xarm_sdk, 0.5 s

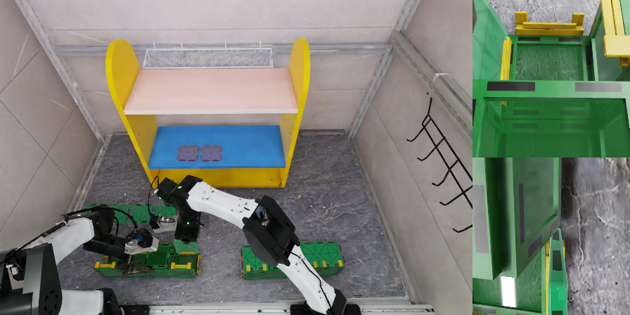R 210 110 75, -22 17 -96, 97 -1 -22, 6. L 160 206 78, -1 -75 -66, -100 1 1, 81. Camera -123 -52 888, 64 0 -77, -1 -100 -1
right.set_servo_cartesian([210.0, 109.5, 74.6, -166.9, -9.6, 87.0])
right.set_gripper_position(51)
left.set_servo_cartesian([159.7, 206.1, 78.4, 179.5, -48.5, -90.5])
left.set_gripper_position(738)

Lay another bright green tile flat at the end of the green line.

right.set_servo_cartesian([216.9, 110.8, 107.9, -167.4, -10.3, 87.0])
right.set_gripper_position(0)
left.set_servo_cartesian([157.5, 210.4, 71.5, 178.8, -46.2, -89.9])
left.set_gripper_position(624)
